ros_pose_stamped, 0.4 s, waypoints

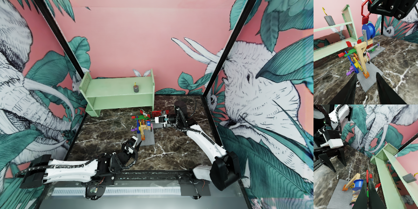R 257 -29 297, 2 98 -18, 85 8 53, 3. L 177 58 184, 86 -46 -23, -50 -86 -15, 41. Camera -106 -46 891, 63 -2 -77, -1 -100 2
right_pose: {position: {x: 0.2573, y: -0.0288, z: 0.2969}, orientation: {x: -0.375, y: -0.669, z: -0.565, w: 0.304}}
right_gripper: {position: 0.0028}
left_pose: {position: {x: 0.1771, y: 0.0577, z: 0.1836}, orientation: {x: 0.744, y: -0.247, z: 0.612, w: 0.104}}
left_gripper: {position: 0.0407}

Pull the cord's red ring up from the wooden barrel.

right_pose: {position: {x: 0.2433, y: -0.0302, z: 0.3050}, orientation: {x: -0.309, y: -0.686, z: -0.612, w: 0.246}}
right_gripper: {position: 0.0000}
left_pose: {position: {x: 0.1771, y: 0.0577, z: 0.1834}, orientation: {x: 0.744, y: -0.247, z: 0.612, w: 0.104}}
left_gripper: {position: 0.0396}
